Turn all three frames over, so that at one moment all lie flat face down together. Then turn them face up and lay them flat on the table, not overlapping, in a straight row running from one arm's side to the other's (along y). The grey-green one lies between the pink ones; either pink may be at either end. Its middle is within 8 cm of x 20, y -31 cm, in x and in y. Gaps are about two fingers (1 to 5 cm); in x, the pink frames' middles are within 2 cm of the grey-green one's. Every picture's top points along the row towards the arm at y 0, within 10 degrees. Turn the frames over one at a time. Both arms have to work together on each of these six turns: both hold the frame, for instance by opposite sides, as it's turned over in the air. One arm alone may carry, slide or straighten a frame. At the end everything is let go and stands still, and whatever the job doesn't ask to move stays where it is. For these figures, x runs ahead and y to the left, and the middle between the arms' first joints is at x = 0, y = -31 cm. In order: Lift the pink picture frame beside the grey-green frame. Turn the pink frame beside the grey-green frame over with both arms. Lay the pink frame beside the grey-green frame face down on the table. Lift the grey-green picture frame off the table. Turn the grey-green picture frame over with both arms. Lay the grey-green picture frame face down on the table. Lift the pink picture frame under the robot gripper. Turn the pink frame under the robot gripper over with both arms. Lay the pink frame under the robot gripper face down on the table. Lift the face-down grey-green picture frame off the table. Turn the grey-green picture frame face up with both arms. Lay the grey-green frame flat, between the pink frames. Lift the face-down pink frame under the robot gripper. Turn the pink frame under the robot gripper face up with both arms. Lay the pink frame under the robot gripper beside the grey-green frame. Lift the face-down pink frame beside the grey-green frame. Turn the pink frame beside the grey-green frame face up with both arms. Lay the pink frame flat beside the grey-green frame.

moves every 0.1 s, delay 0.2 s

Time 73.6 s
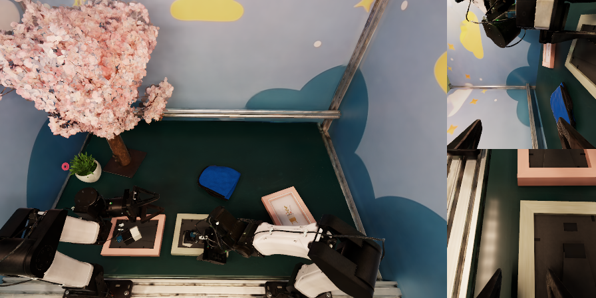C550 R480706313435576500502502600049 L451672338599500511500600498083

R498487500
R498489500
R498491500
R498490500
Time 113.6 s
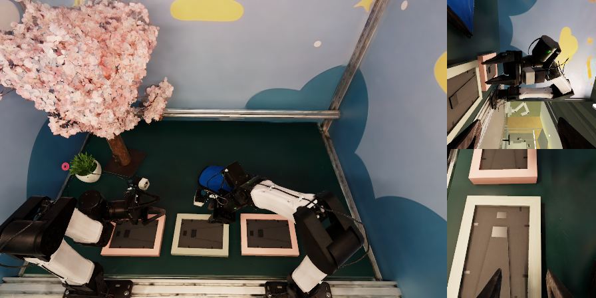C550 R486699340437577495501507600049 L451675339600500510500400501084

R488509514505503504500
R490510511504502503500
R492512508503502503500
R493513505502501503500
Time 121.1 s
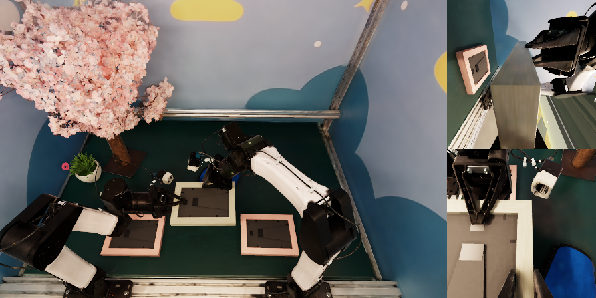C550 R484667353434576498501503600021 L469670339600500498500400500021

L500502498
L500502499
L500502499
L500502499
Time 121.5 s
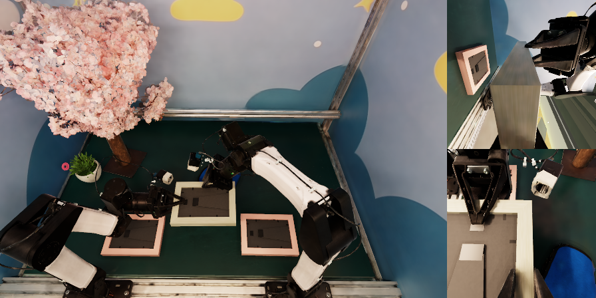C550 R484667353435576498500503600021 L469670339600500498500400500021

L500502499
L500502499
L500502499
L500502499
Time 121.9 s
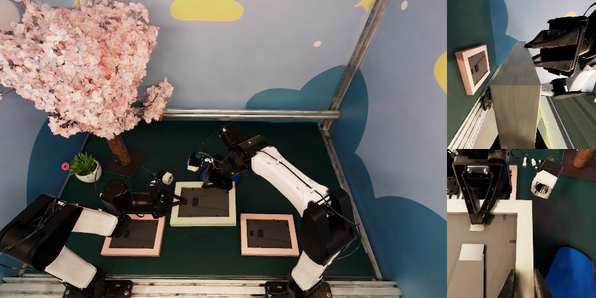C550 R484667353434575498500503600021 L469670339600500498500400500021

L500502499
L500502499
L500502499
L500502499
L500502500
L500502500
L500502500
L500502500
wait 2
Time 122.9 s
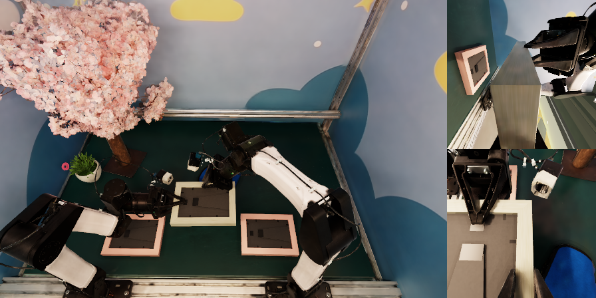C550 R484667353434575498500503600021 L469670339600500498500400500020

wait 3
R500499500500501500519
R499499500500501500519
R500499500501500500517
R503507499501498497500 L500490503505499498483
R505514499499498495500 L500481505510499497483
R505515498499498495500 L500481505510499497483
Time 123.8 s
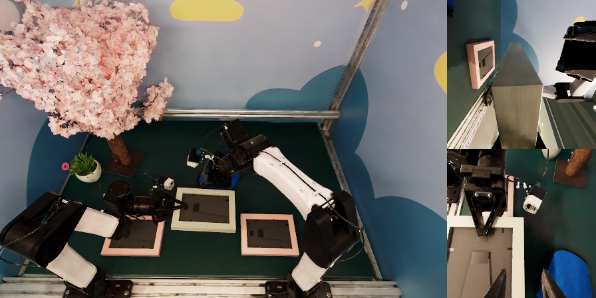C550 R483663354431572501503501600039 L469675338600503497504401510019

R505506496492502498540 L500482504510499497490
R506496495486506502540 L500486504507499497490
R507488495480510506525 L498492502504500498490
R507482496478513510505 L497496501
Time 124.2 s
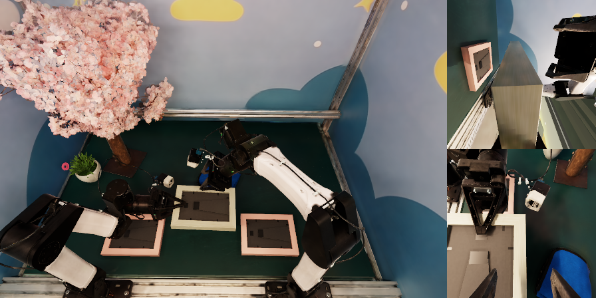C550 R484663353431572500503503600069 L469672338600502498502400505019

R510483493476514512500 L496498501
R512484489476514512500 L494499501
R515486486476514513500 L493500501
R516489485477514514500 L493500500
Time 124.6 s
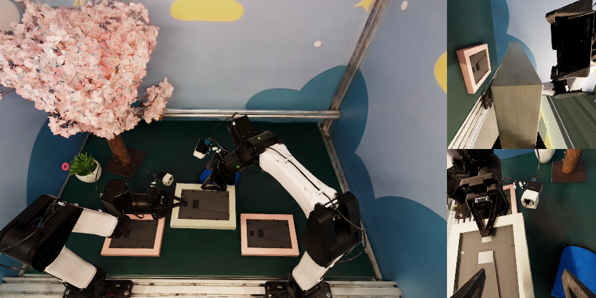C550 R487659354424565497516524596083 L469671339600500498500400500019

R516491486478514515500 L494501499
R516492487479514515500 L494501499
R515492489479514515500 L493501498
R515492490480514516500 L493502498
